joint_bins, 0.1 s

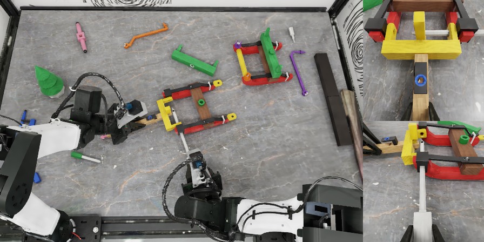R joints 81 92 24 15 51 45, 173 -41 44, 82 26 -51, 31 -95 2, 20. L joints -14 101 36 11 42 44, 303 110 31, 25 -76 -60, -95 -31 -1, 16. Camera -7 5 853, 36 -2 -93, -1 -100 2

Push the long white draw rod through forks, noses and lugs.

126 129 128 131 127 125 50 128 128 128 128 128 128 29
